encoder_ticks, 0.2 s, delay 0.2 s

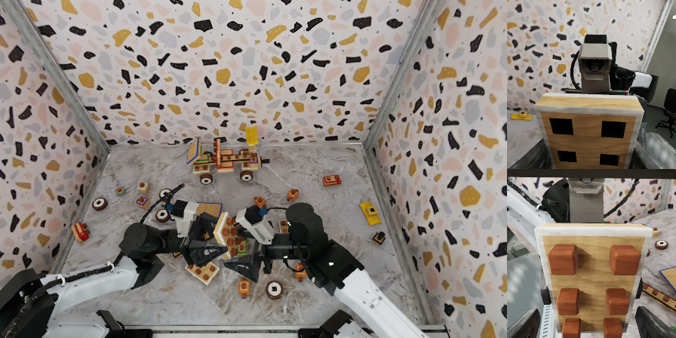R joints 36 52 47 -19 -46 0, 156 -44 287, 11 96 -27, 95 -18 -27, 91. L joints -42 77 32 68 49 -35, 170 -25 312, -6 -97 24, -95 13 28, 64. Camera -118 -107 907, 63 2 -77, 0 -100 -3
2452,2637,2586,1837,1529,2046,91,1567,2928,2407,2822,2605,1655,64

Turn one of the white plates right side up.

2451,2641,2581,1858,1534,2052,79,1567,2928,2407,2822,2605,1655,23
